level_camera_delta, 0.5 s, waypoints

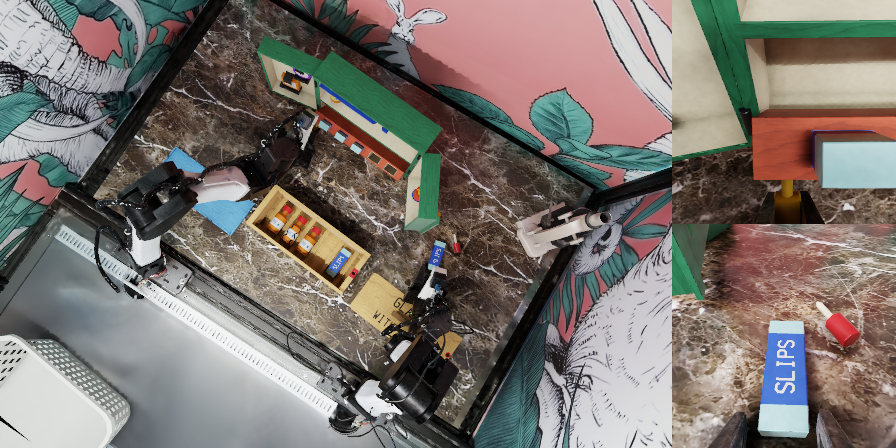R 238 1217 29, 26 42 87, 96 0 -28, 39. L -59 1166 380, 52 47 71, 81 0 -59, 14. Camera 1229, 0 99 12, 100 0 0

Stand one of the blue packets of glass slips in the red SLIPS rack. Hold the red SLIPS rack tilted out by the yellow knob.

R504489502504501498501 L500500500500500500486
